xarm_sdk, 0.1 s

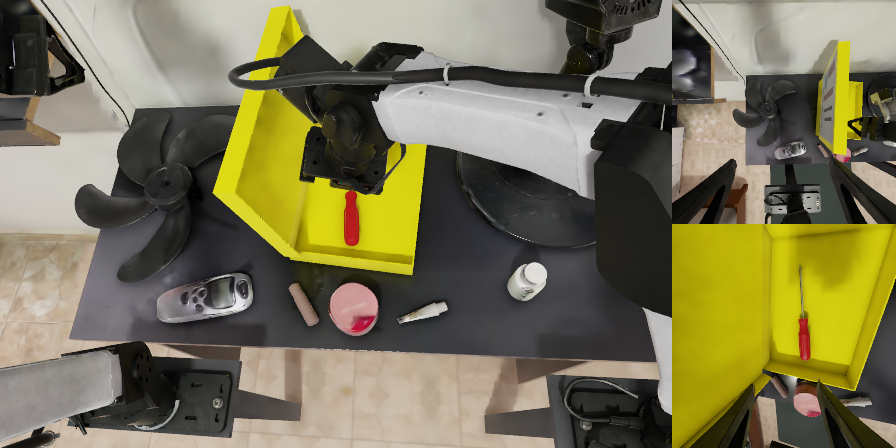R 301 79 167, 18 25 -95, -4 -96 -26, 61. L 273 346 423, 50 -2 -86, -2 -100 1, 92. Camera -13 -2 715, 40 13 -91, 6 -99 -12
right.set_servo_cartesian([300.8, 79.4, 166.5, -164.4, -9.5, -4.7])
right.set_gripper_position(565)
left.set_servo_cartesian([272.7, 346.1, 422.6, 179.5, -30.2, -0.8])
left.set_gripper_position(850)

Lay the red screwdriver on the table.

right.set_servo_cartesian([300.3, 70.9, 131.5, -167.8, -4.7, -0.7])
right.set_gripper_position(564)
left.set_servo_cartesian([272.8, 346.1, 422.8, 179.5, -30.2, -0.8])
